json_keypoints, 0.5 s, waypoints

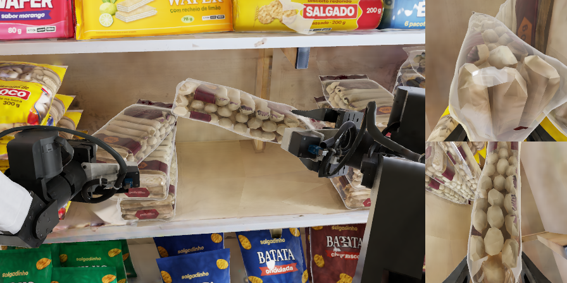R 278 -203 226, 77 63 -10, 29 -20 94, 50. L 367 152 135, 95 -22 -22, -21 5 -98, 55. Camera -249 -23 534, 85 -7 -52, -8 -100 0
{"right": {"points": [185.8, -279.2, 238.2, 267.9, -196.1, 193.4, 288.0, -210.3, 259.4]}, "left": {"points": [253.3, 178.1, 161.6, 359.4, 153.7, 98.7, 375.4, 149.8, 172.0]}}

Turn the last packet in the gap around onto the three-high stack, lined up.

{"right": {"points": [186.5, -279.9, 237.9, 268.8, -197.2, 195.5, 287.5, -209.8, 255.5]}, "left": {"points": [212.1, 143.8, 168.5, 328.2, 131.9, 124.9, 333.8, 131.5, 192.1]}}
